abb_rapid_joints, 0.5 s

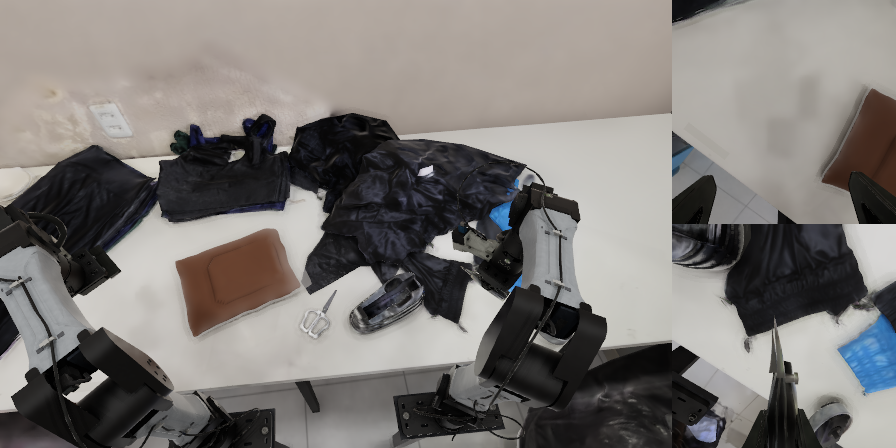R joints -30 86 71 -77 -2 -70, 217 -347 141, -1 5 -100, 64 -76 -4, 19. L joints 42 88 86 -69 0 1, 252 452 212, 24 21 -95, 66 -75 0, 89. Camera -82 -14 837, 57 -3 -82, -9 -100 -3
T_ROB_R: MoveAbsJ [-29.8,86.3,71.0,-76.6,-2.2,-70.0], vmax, fine, tool0;
T_ROB_R: g_MoveTo 19.3;
T_ROB_L: MoveAbsJ [41.7,88.2,86.1,-69.3,0.3,0.6], vmax, fine, tool0;
T_ROB_L: g_MoveTo 89.1;

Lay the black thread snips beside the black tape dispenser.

T_ROB_R: MoveAbsJ [-19.1,70.8,56.3,-75.5,-3.6,-74.3], vmax, fine, tool0;
T_ROB_R: g_MoveTo 0.0;
T_ROB_L: g_MoveTo 89.7;
